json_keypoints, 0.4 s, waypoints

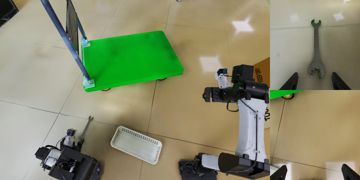R 280 -358 307, 45 1 -89, -3 -100 -3, 95. L 160 361 30, 75 -23 -62, -30 -95 -1, 59. Camera -98 38 931, 56 -2 -83, -2 -100 1
{"right": {"points": [225.2, -359.7, 414.1, 281.2, -301.1, 308.6, 278.2, -415.6, 305.7]}, "left": {"points": [70.1, 388.8, 103.9, 148.6, 323.4, 29.6, 172.3, 398.6, 30.3]}}

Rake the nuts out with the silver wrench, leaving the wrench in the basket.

{"left": {"points": [86.6, 382.6, 82.0, 168.2, 322.4, 9.5, 188.5, 387.0, 10.3]}}
